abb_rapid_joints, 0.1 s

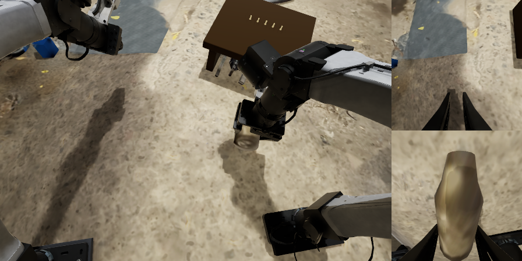R joints 23 89 61 -62 -2 47, 233 -203 277, -2 4 -100, -41 -91 -3, 63. L joints -19 122 103 -36 3 4, 518 125 319, 52 -23 -82, -41 -91 0, 23. Camera 58 -2 745, 38 -12 -92, -14 -99 7
T_ROB_R: MoveAbsJ [23.1,88.6,60.6,-62.4,-2.4,46.8], vmax, fine, tool0;
T_ROB_R: g_MoveTo 63.2;
T_ROB_L: MoveAbsJ [-18.6,122.0,102.8,-36.3,3.2,4.2], vmax, fine, tool0;
T_ROB_L: g_MoveTo 23.4;

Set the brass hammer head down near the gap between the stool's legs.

T_ROB_R: MoveAbsJ [21.5,96.1,65.5,-57.0,3.0,50.3], vmax, fine, tool0;
T_ROB_R: g_MoveTo 22.2;
T_ROB_L: g_MoveTo 24.1;
